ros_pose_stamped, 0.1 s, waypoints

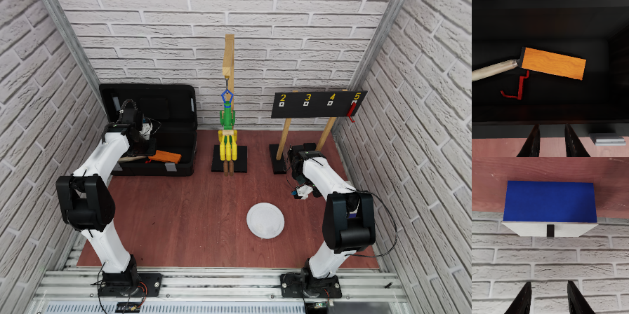R 306 -406 160, 7 -79 -61, 99 10 -1, 38. L 463 307 168, 44 0 -90, -1 -100 0, 26. Camera -140 -39 904, 62 -1 -79, 0 -100 1
right_pose: {position: {x: 0.3055, y: -0.4063, z: 0.1603}, orientation: {x: 0.601, y: 0.668, z: -0.298, w: 0.322}}
right_gripper: {position: 0.0381}
left_pose: {position: {x: 0.4630, y: 0.3075, z: 0.1684}, orientation: {x: 0.974, y: -0.003, z: 0.227, w: 0.001}}
left_gripper: {position: 0.0262}

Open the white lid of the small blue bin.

right_pose: {position: {x: 0.3068, y: -0.4164, z: 0.1388}, orientation: {x: 0.603, y: 0.666, z: -0.299, w: 0.320}}
right_gripper: {position: 0.0384}
left_pose: {position: {x: 0.4639, y: 0.3067, z: 0.1680}, orientation: {x: 0.973, y: -0.002, z: 0.229, w: 0.003}}
left_gripper: {position: 0.0264}
